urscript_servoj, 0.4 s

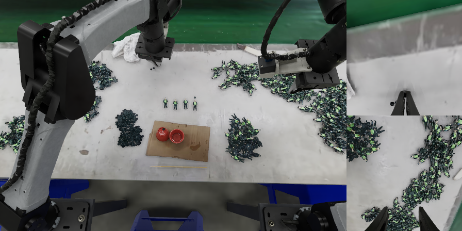R joints 5 97 79 -69 -3 -86, 313 -273 123, 5 5 -100, 100 2 6, 43. L joints -30 148 134 -73 -1 -19, 443 63 13, 5 -1 -100, -18 -98 0, 5. Camera 58 -4 548, 36 3 -93, 2 -100 -2
servoj([0.0955, 1.6850, 1.3802, -1.2085, -0.0475, -1.4971]) # right
rq_move(136) # right
servoj([-0.5174, 2.5896, 2.3386, -1.2776, -0.0156, -0.3304]) # left
rq_move(241) # left

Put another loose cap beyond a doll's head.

rq_move(137) # right
servoj([-0.5157, 2.5396, 2.3322, -1.2797, -0.0106, -0.3298]) # left
rq_move(253) # left
